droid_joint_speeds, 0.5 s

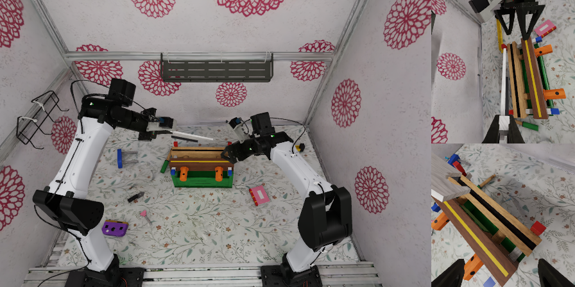R joints 15 96 84 -40 -28 -12, 396 -113 219, 40 60 -70, 65 -72 -25, 83. L joints -13 108 127 -76 37 84, 388 105 346, 30 -68 -67, -85 13 -51, 10. Camera -117 -51 881, 64 0 -77, -1 -100 -1

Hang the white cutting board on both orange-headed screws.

[0.00, 0.01, 0.00, -0.01, 0.01, 0.00, 0.09, 0.11, 0.27, -0.11, 0.03, 0.51, -0.20, 1.00]
